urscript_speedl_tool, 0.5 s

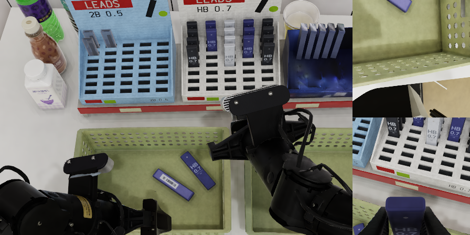R 39 654 325, -22 61 76, 97 3 26, 19. L -133 710 178, 44 89 13, 90 -44 -7, 98. Camera 879, -9 89 45, 99 10 0

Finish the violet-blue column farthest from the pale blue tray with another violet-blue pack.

speedl(in_tool([0.004, 0.042, 0.111, -0.38, 0.04, 0.24]), a=5) # right
rq_move(236) # right
speedl(in_tool([0.036, -0.032, -0.008, 0.25, 0.23, 0.05]), a=5) # left
rq_move(0) # left
